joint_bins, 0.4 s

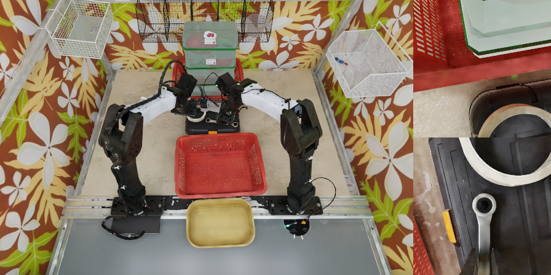R joints 35 115 93 -53 -13 -41, 345 -21 92, 8 33 -94, 97 -22 0, 16. L joints -27 107 79 -38 -7 -16, 401 121 94, 42 -8 -90, -17 -98 0, 10. Camera -185 27 887, 49 1 -87, 0 -100 -1

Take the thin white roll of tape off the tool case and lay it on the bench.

128 128 126 129 128 128 7 128 129 129 127 128 128 0
